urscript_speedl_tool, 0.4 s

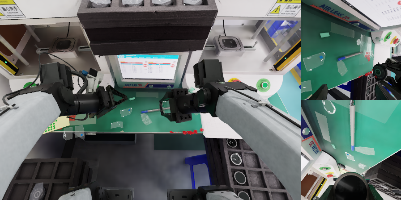R 49 441 230, -60 75 27, 13 43 -90, 46. L -107 420 241, 66 63 42, 68 -73 4, 66. Camera 548, 0 86 51, 100 0 0

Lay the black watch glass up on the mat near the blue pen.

speedl(in_tool([0.046, -0.003, 0.005, -0.01, 0.40, -0.27]), a=5) # right
rq_move(147) # right
speedl(in_tool([0.036, -0.092, -0.034, 0.40, 0.02, 0.22]), a=5) # left
rq_move(73) # left
